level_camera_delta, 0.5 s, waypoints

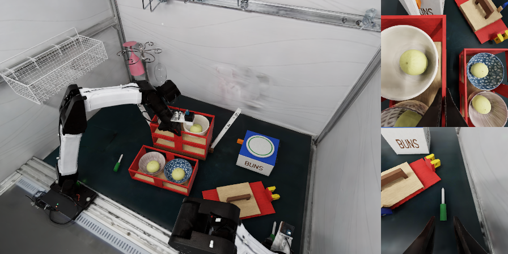R 277 757 183, 35 64 68, 90 -3 -44, 36. L -50 671 587, 48 86 -15, -30 1 -95, 5. Camera 817, 0 73 68, 100 0 0

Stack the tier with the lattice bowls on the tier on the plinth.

R500500500500500500501 L499507501500500501495
